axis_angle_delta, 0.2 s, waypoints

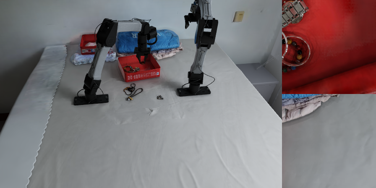R 277 -353 301, 47 2 -88, -1 -100 -2, 92. L 218 -22 107, 0 -1 -100, -22 -98 1, 28. Camera -1049 153 856, 78 -10 -62, -13 -99 0

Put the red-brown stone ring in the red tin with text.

right position: 0.0 0.0 0.0; gripper: 9.2
left position: 3.5 -0.8 -2.6; rotation: -0.04 -0.03 1.00 7.4; gripper: 2.2
